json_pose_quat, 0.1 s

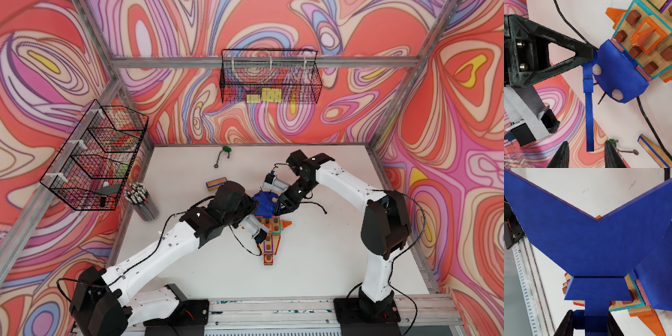R 285 -27 147, -28 59 -76, 75 -35 -55, 25. L 275 58 212, 58 -53 -63, -28 60 -75, 30. Camera -116 69 891, 63 -1 -78, -1 -100 0
{"right": {"position": [0.285, -0.027, 0.147], "rotation": [0.348, -0.823, -0.449, -0.022], "gripper": 0.025}, "left": {"position": [0.275, 0.058, 0.212], "rotation": [0.224, -0.255, 0.865, -0.370], "gripper": 0.030}}

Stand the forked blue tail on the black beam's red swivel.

{"right": {"position": [0.288, -0.026, 0.152], "rotation": [0.350, -0.820, -0.452, -0.033], "gripper": 0.000}, "left": {"position": [0.292, 0.043, 0.194], "rotation": [0.225, -0.255, 0.863, -0.374], "gripper": 0.029}}
